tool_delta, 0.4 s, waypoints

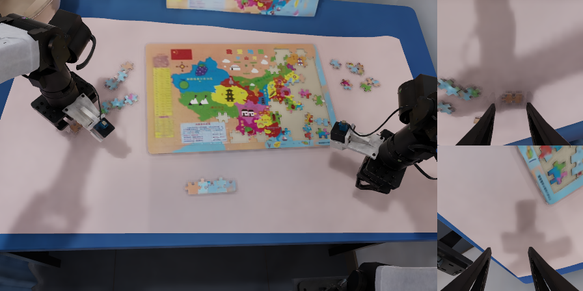R 385 629 241, 0 100 0, 53 0 85, 60. L -222 673 351, 1 100 0, -60 0 -80, 50. Camera 700, 11 90 41, 99 -12 0

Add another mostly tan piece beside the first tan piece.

R500500500500500500499 L501502516499500501501
